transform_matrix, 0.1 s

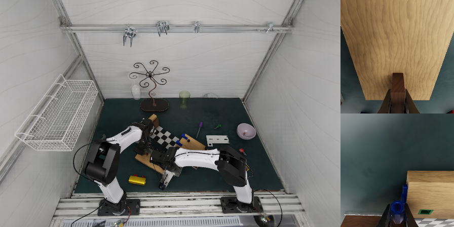R 178 35 34, 24 -9 -97, 49 87 4, 17. L 280 206 48, 3 5 -100, -87 49 0, 14. Camera -135 66 887, 64 -2 -76, -2 -100 1
right matrix: -0.839 0.487 0.241 0.178 0.480 0.872 -0.093 0.035 -0.256 0.037 -0.966 0.034; gripper: 0.017
left matrix: -0.491 -0.871 0.033 0.280 -0.869 0.492 0.053 0.206 -0.062 -0.002 -0.998 0.048; gripper: 0.014

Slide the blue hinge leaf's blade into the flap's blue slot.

right matrix: -0.833 0.493 0.251 0.181 0.492 0.868 -0.070 0.042 -0.252 0.065 -0.965 0.036; gripper: 0.000
left matrix: -0.499 -0.866 0.031 0.278 -0.865 0.500 0.047 0.203 -0.057 -0.003 -0.998 0.048; gripper: 0.000
